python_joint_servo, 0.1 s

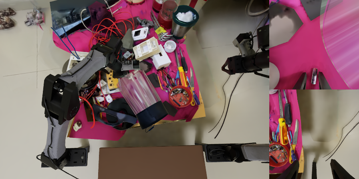R joints 4 95 92 -69 1 -1, 367 -365 188, 29 2 -96, 8 -100 0, 59. L joints -27 140 115 -55 30 62, 412 88 18, -10 -50 -86, -100 5 8, 23. Camera 113 63 730, 29 -2 -96, -3 -100 1
right.servo_j([0.065, 1.666, 1.602, -1.198, 0.009, -0.025])
right.gripper.move(0.059)
left.servo_j([-0.474, 2.435, 2.001, -0.957, 0.519, 1.077])
left.gripper.move(0.023)

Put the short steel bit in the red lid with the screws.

right.gripper.move(0.060)
left.servo_j([-0.459, 2.445, 2.037, -1.008, 0.573, 1.149])
left.gripper.move(0.024)
